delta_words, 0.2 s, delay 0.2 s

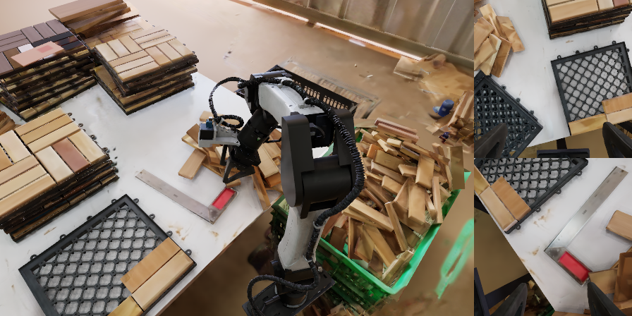R -26 567 469, -55 81 -20, -13 15 98, 60. L -443 424 184, -22 89 39, 84 -2 54, 94. Camera 727, 0 74 67, 100 0 0

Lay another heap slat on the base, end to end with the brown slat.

R right 102 up 17 away 103 tipaway 1 cw 21 tipright 7 open 1 L right 0
